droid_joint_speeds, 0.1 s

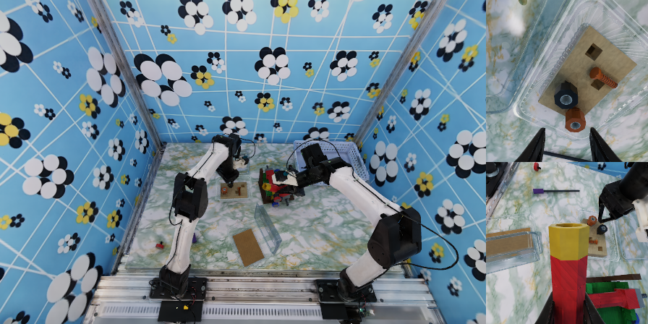R joints 21 94 81 -53 -44 -72, 308 -64 211, 3 75 -66, 97 13 19, 26. L joints -22 131 124 -82 0 30, 420 147 107, 2 3 -100, -79 -62 -3, 41. Camera -124 65 896, 64 1 -77, 1 -100 0

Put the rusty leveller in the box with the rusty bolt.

[0.00, 0.00, 0.00, 0.00, 0.00, 0.00, 1.00, 0.00, 0.16, 0.25, -0.09, 0.03, -0.05, 0.56]
